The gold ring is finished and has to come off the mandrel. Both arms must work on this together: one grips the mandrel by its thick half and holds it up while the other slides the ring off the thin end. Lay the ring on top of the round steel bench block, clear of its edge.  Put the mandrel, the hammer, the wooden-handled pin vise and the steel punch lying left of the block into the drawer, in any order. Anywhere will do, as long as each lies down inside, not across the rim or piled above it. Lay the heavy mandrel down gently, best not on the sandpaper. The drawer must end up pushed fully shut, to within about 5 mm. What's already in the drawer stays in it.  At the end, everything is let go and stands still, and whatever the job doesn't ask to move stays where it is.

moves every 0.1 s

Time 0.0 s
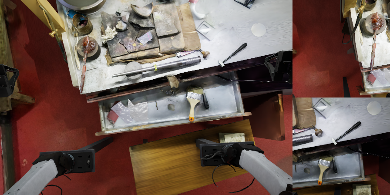C583 R591608291498588547600501503095 L414607282497588548600500506094

R494506502501494501500 L510504501501505502500
R488513505501489501500 L519509502503510504500
R479520507502481502493 L531514503505516507500
R472520509504476503493 L535512504508519509500
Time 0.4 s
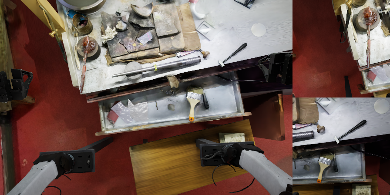C583 R589615292493589544599502512090 L421613282500588548600503494094

R476510507506480503500 L524504505508514507500
R475508509507478503500 L523504508509514508493
R473510510507476504500 L526507509510515509493
R475508507506479503500 L522507506508513507500
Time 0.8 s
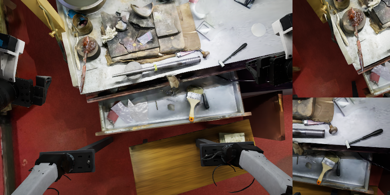C583 R583621295482588544595504531088 L432617283504585552597510476088

R473512507506478504492 L525505507509514507500
R471514509506476504492 L526504510510515508500
R475512507505480504500 L523505507508513507500
R474513508505478504495 L525506507509515507494
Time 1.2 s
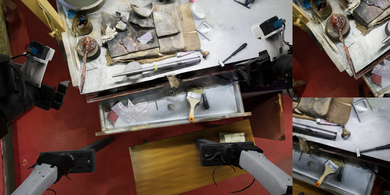C583 R577626297472586543588505548080 L441621284508583555591517461087

R472516510505475505495 L527506509510516508494
R475515507503479504500 L522504507509513507500
R473518507502477505500 L527505508509515507500
R471518507504475505500 L529506509510516508500
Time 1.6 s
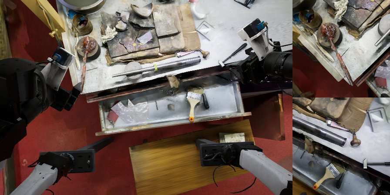C583 R571631300462585538577505564076 L450626285512580558582525449083

R475514505503480505500 L522504508509513506500
R473517505503478505492 L527505508509515507494
R471517506503476505492 L529506510510516507494
R475514504503479505495 L525505508509513506500
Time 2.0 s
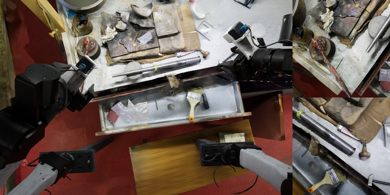C583 R566636302455583533565505576069 L458629286516578561572533439077

R473519503502478505495 L528509509508515507500
R472519503503476506500 L531509511509516507500
R475515502502480506500 L525507510508513506500
R473518502501478506500 L530509508508516507494
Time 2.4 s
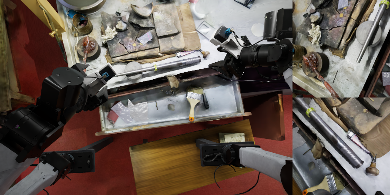C583 R559644305447582523547505588065 L468634287522576561557541429076

R471518502502476506500 L532509509509517507494
R475513501502480506500 L527507508508514506500
R474513503503478506492 L530509508508516506500
R473511506504476507492 L532509509509517507500
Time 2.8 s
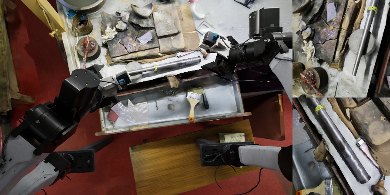C583 R553651306442580513529505595059 L477638288527574561542548423072

R475507505503480506495 L528506508508514505500
R473512503502478507495 L531510507508516506495
R474511501502478507500 L531509508509517506495
R476508501502481507500 L529508507508515505500
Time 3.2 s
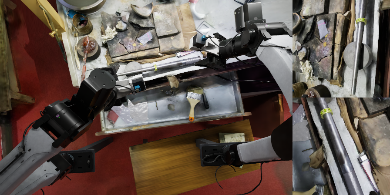C583 R547657310438579504510502600053 L486642289532573560526555420068

R478509498500482506500 L528508506507514505500
R480507496499483506500 L525506505506513504500
R480506498499484506500 L524505505506513504500
R482506496498486505500 L521504504505511503500
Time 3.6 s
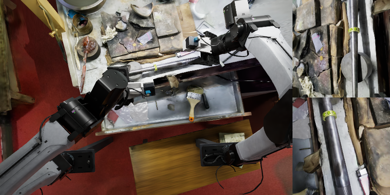C583 R542662312437578497495499600053 L492646290535572559513559420067

R485503492497489505500 L518500504505509501500
R487501492497490505493 L517498503504508500495
R488500492496491505493 L516498503503507500495
R488501492495492505500 L516499502503507500500
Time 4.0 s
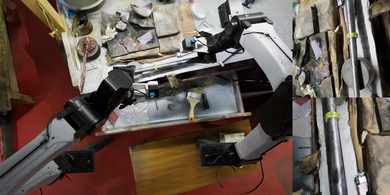C583 R540664313437577493486497599046 L495648291537572559506561421063

R488502492495492504500 L516499502503507500500
R488502491495492504500 L516496502503507500500
R488501491495493504500 L515496502503507500500
R490499490495495504500 L513495502502505499500
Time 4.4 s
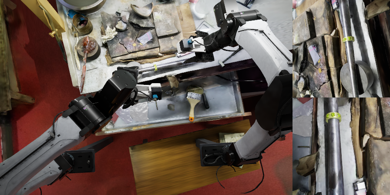C583 R538665314437577490481497598046 L498650290537572558501562422063

R492497490494497504500 L511492503502504498500
R493496490494498504500 L510491503502503497500
R494496490494498504500 L510490503502503497500
R494497490494498504500 L509491503502502497500
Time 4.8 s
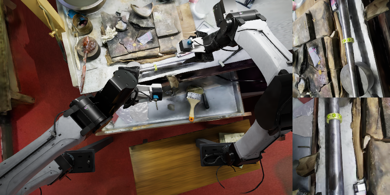C583 R538665313437577489480497598046 L498650290538572558500563422063

R494497490494498504500 L509491502501502497500
R495497491494499503500 L508492502501502498500
R496498493496499502500 L505495501
R497498496 L502499500
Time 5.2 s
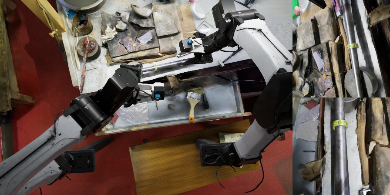C583 R537665311435574485479501598046 L500648291541570558500564423063

R499499498
hold
hold
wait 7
R494513500
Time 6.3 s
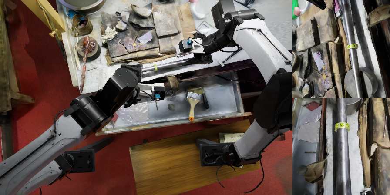C583 R536664311434574485478501598046 L500648291541570558500564423063

R487526499500499499500
R481535497500498499500
R479538495
R483531497
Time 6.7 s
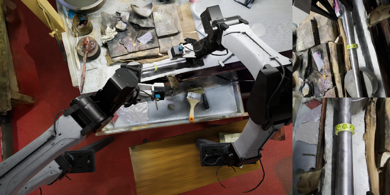C583 R531673309435574482474502597046 L500648291541570558500564423063

R486524500
R492515502
R496509502
R500506501500502499487
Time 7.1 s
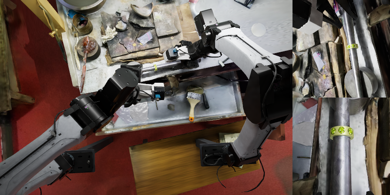C583 R528677310435574483475500597043 L500648291541570558500564423063

R501505499499502499487
R501505498498501499493
R501505498
R501505498
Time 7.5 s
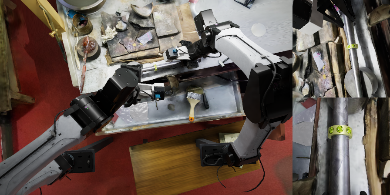C583 R528678310435574483475500597034 L500648291541570558500564423063

R501503498
R501502498500501499467
R501501499500501500467
R500500501501500500479
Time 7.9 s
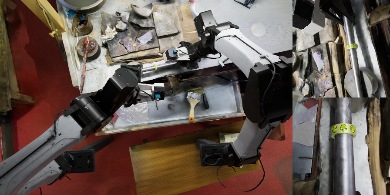C583 R528678309435574482476502597022 L500648291541570558500564423063

R500500502501500500479
R500500501501500500479
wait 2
R502491501
R503481501
R498472497499500502490
R494462492497500504490
R484454486495500506490
R474446482494500510490
R468441481495500512490
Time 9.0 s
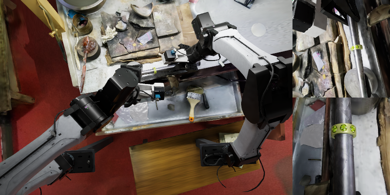C583 R526678304437574477477511597022 L500648291541571558499564423063

R466436483496500515490
R473438490499501516490
R481442496500502516490
R484446499501502516490
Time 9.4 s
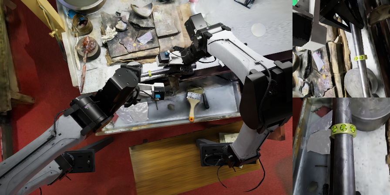C583 R522675301438574474477514596022 L500648291541571558499564423063

R485448498501501516490
R485449499501500517490
R485448499502500517490
R485450500502500517490
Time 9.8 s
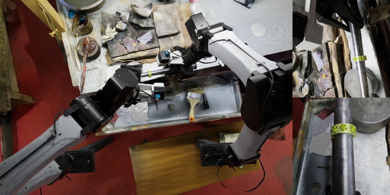C583 R522672301436573474478514596022 L500648291541571558499564423063

R485456501502500515490
R486467501501500513490
R488479502500499511490
R491490500499499508490
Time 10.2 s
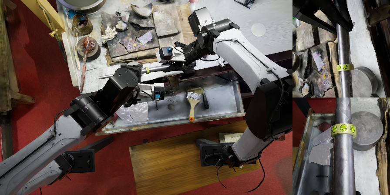C583 R519663301430567476477510597022 L500648291541571558499564423063

R494496500499499505490
R496499500500500503490
R498501501
R499502501
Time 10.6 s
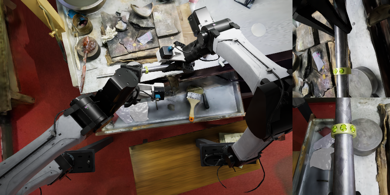C583 R518662301428565475476510597022 L500648291541571558499564423063

R500502501
R500503501
R500503500
R500503500
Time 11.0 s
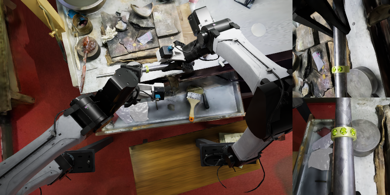C583 R518662301428565476476509597022 L500648291541571558499564423063

R501503499
R501503499
R501503498
R501502498
R501502498 L506509508500499499500
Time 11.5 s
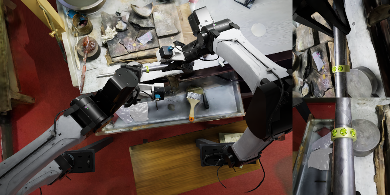C583 R518662301428565476476509597022 L500648291541571558499563423063

R501502499 L511518517501499498500
L515524523501499497500
L517520526502498496500
L517510525504499495500
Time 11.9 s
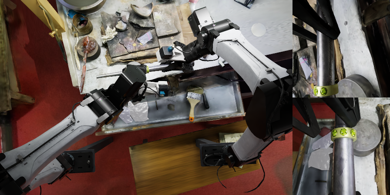C583 R518662301428565476476509597022 L504660294538574555497561421063

L516503525504499494500
L513492521505499493500
L510486517505499494500
L509482513505500494473
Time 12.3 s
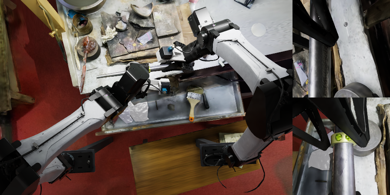C583 R518662301428565476476509597022 L505663297538573556498562421057

L508482512504500494473
L507485509503500495486
R499499503 L506489505502501496500
R499499502 L506490505502501496500
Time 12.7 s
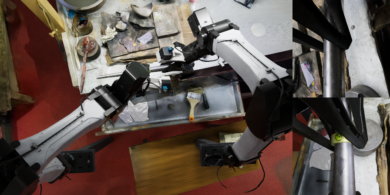C583 R518662301428565476476510597022 L506661299540571558500563422037

L504491505502500497500
L503493505501500498478
L501495504501499499478
L499498502501499499488
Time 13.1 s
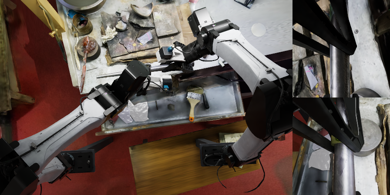C583 R518662301428565476476509597022 L508660300542570558501563423025

L499498502501499499490
L499498502501499499490
L499498502501499499490
L494497501
L489496499
L481494497
L474492494
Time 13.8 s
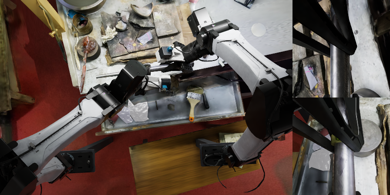C583 R517662300428564475476510597022 L507659299544569557501563422025

L462489491
R504501503 L451487490
R509504505 L456491493501497503490
R516509508501502495490 L449494493500496506490
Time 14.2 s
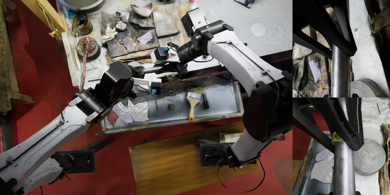C583 R512658298423558472471509595022 L502654296551566556501564423025

R522515510502504492490 L441497493499494508490
R525518510502504490490 L443501493498493509490
R529523512503504487490 L434502491497491510490
R535528515506504484490 L427503491497490511490
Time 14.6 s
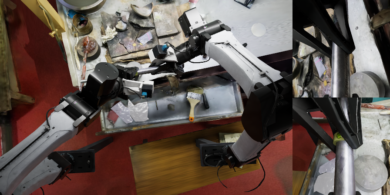C583 R508654297420551469470510595022 L495650294554564555501565424025

R538532516507504482490 L431505493497490511490
R535530513504504484490 L436502491498491510490
R516523499501500489490 L458502485498499506490
R503518491500497491490 L473504481497503504490
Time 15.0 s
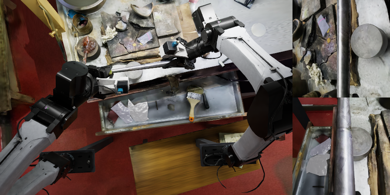C583 R518659303423560477477508597022 L474650295541568561506564424025

R501515493499498493490 L475499481498504502490
R503512497500499494490 L480494486500505501490
R504510499500500495490 L479491489501504501490
R504509499500500496490 L483490490502504500490
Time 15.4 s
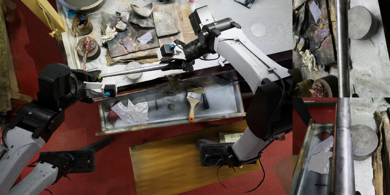C583 R518660301425562476476509597022 L465650291540571558505561421025

R504508500500500497490 L488491491503504500490
R503506500 L492490493504504500490
R501504500 L494490495504504499490
L493493495503503500490
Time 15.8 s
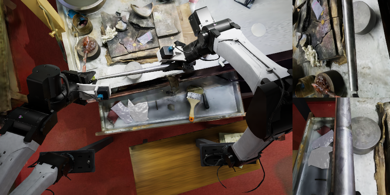C583 R520663301430567476476509597022 L461647291541570559504563423025

L492495494502503500490
R494491501498501506490 L495499491499504500490
R492486502499501508490 L496502490498504500490
R492486502499501508490 L499503489497504500490
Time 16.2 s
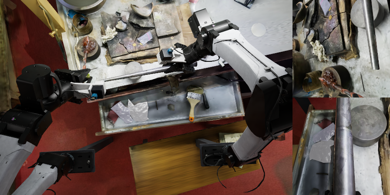C583 R521665301432569476476511597022 L459645292540567562505566425025

R492486502499501507490 L501504488497504500490
R492486502499501507490 L502505488497504500490
R493487502499501507490 L502505488496504500490
R494488503500501506490 L502506488496503501490
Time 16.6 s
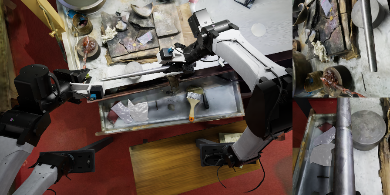C583 R520664300430566475476511596022 L458645291541567562504566425025

R495491503501501504490 L503507489496503501490
R497493503 L502505490497502500490
R499495503 L503505493497502500490
R500496502 L502505495
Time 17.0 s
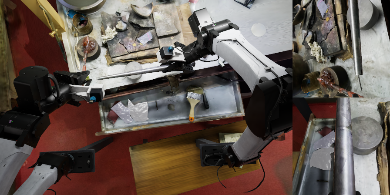C583 R519663301428565475476511597022 L458645289542568560503565424025

R500497502 L502505497
R500497501 L500504498
R500497501 L500503499
R501497501 L500503500
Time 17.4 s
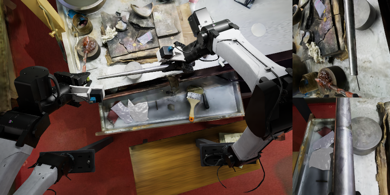C583 R519663301428565476477510597022 L458646289542569559503564423025

R501497501 L500502500
R500498500
R500498500
R500498500
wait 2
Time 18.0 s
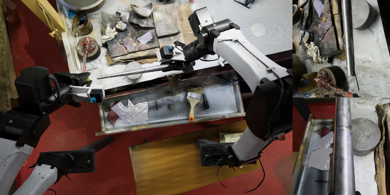C583 R518662301427565476477509597022 L458646289542569559503564423025

hold
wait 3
R502507486501501499490
R503513473502503498490
R503514471501503497490
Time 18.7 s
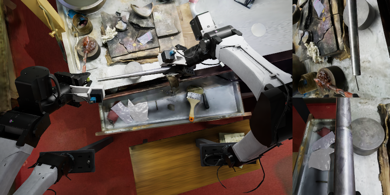C583 R519663297427564478478508597022 L458646289542569558503563423025

R502519467501503496490 L502501501500501502490
R501524471503504495490 L505503502499501504490
R504530468505506494490 L507504503498502506490
R504527476504506493490 L504501504499501505490
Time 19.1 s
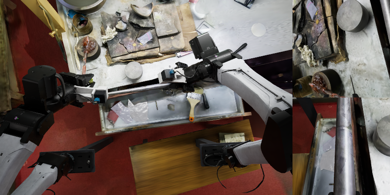C583 R520666283427565479480509598022 L461649288542572555499561420025

R503529481506506493490 L503498508500501507490
R502532484508507493490 L505496510501501509490
R504537480509508493490 L509497510500503510490
R504532485507507493490 L505497508500502509490
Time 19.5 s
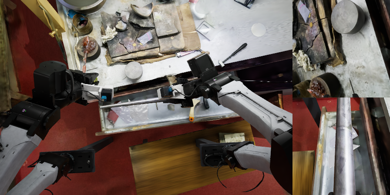C583 R521673272429568483484508598022 L464651289539576551492558419025

R503534490507508493490 L504498508500501510490
R501537496510509494490 L505499508499502511490
R501543493512510494490 L509501509498503513490
R502536496510509494490 L505500508499501510490
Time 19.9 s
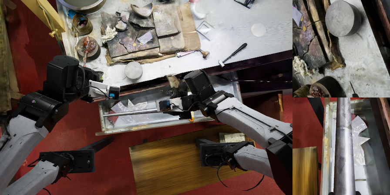C583 R521681264431571486488507599022 L467653291534581548485555418025

R500539505511509494490 L504501508499501511490
R497540516513510496490 L504501508499502512490
R496549518515510496490 L508501510498503513490
R499544515512509495490 L505500508499502511490
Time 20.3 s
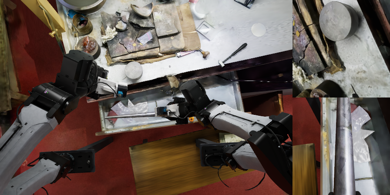C583 R521692260434574491492506600022 L471655293527586544476550417025

R501545515512510494490 L505501507498502511490
R499544520514510496490 L505502506498502513490
R498548522515510497490 L509503508497503514490
R501552521514511496490 L511506509496505516490
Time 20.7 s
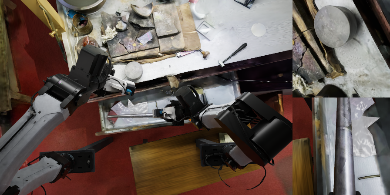C583 R521706260437577494497505600022 L475658295520590540467544416025

R502551520514511497490 L511508509495505518490
R501534521514509498490 L506505507497503515490
R499529524515509499490 L506506505496504516490
R497526527515510501490 L506506506496504518490
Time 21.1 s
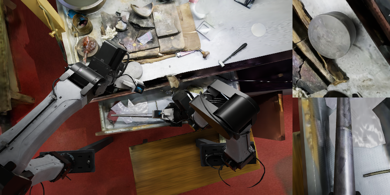C583 R521717260439579498501504600022 L480661297510593534458535417025

R492525529514514501490 L512508509495506520490
R493521526512518498490 L513511508494507522490
R491512525511522497490 L510512506493507523490
R490507527511523498490 L506510505493506523490
